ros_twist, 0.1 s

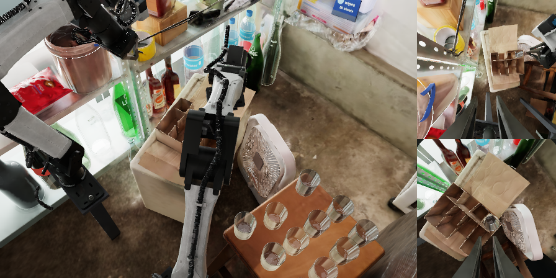R 449 115 175, 23 37 -90, 82 -57 -1, 19. L 284 293 363, 40 6 -91, 17 -98 1, 32. Camera -32 -327 960, 39 40 -83, 72 -69 0

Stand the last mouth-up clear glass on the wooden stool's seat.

right_twist: {linear: {x: 0.004, y: 0.008, z: -0.107}, angular: {x: 0.05, y: -0.03, z: 0.00}}
right_gripper: {position: 0.018}
left_twist: {linear: {x: 0.000, y: 0.000, z: 0.000}, angular: {x: 0.00, y: 0.00, z: 0.00}}
left_gripper: {position: 0.031}
